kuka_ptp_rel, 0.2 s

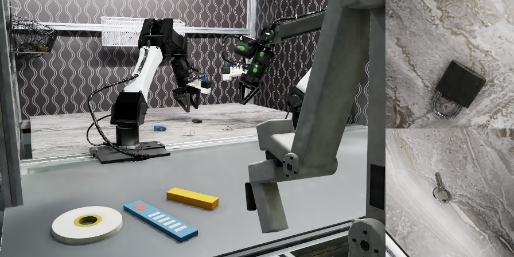R joints 40 54 40 -56 -11 -1, 131 -151 106, 13 37 -92, 70 -69 -18, 37. L joints -40 138 124 -74 17 109, 336 -41 61, -16 -24 -96, -53 84 -12, 59. Camera -944 541 271, 89 -41 -21, -42 -91 0

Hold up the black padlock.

R: GRIP(35.7)
L: PTP_REL {A1 -0.19, A2 1.53, A3 2.04, A4 -1.06, A5 -0.21, A6 2.52}
L: GRIP(58.2)
